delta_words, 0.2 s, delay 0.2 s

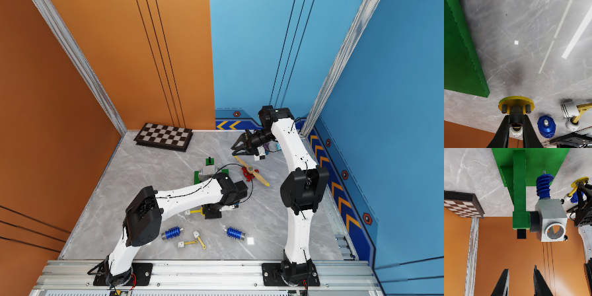R 47 555 451, -80 59 -6, 6 -2 -100, 27. L -75 728 272, -38 92 12, 10 17 -98, 15. Camera 796, -1 77 64, 100 1 0

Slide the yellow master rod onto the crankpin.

R tipaway 0 close 1 L right 3 up 30 away 11 tipaway 20 ccw 11 tipright 7 close 15
